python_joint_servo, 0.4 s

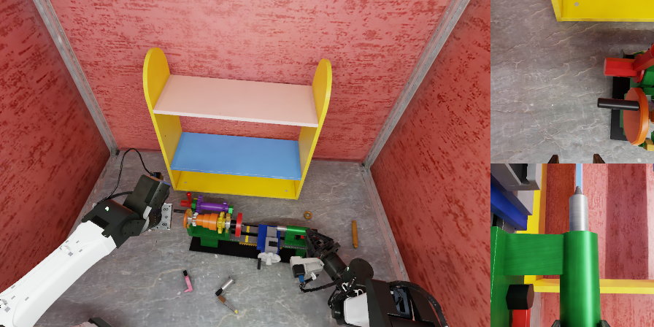R joints -7 87 3 81 -39 -91, 307 -236 146, 85 53 -5, 5 1 100, 26. L joints -26 75 69 -53 -18 -22, 312 209 221, 58 6 -81, 3 -100 -4, 22. Camera -60 -33 882, 66 0 -75, 4 -100 3
right.servo_j([-0.126, 1.526, 0.056, 1.412, -0.686, -1.585])
right.gripper.move(0.026)
left.servo_j([-0.452, 1.301, 1.202, -0.920, -0.309, -0.388])
left.gripper.move(0.022)

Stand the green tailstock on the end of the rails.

right.servo_j([-0.128, 1.512, 0.056, 1.349, -0.683, -1.583])
right.gripper.move(0.000)
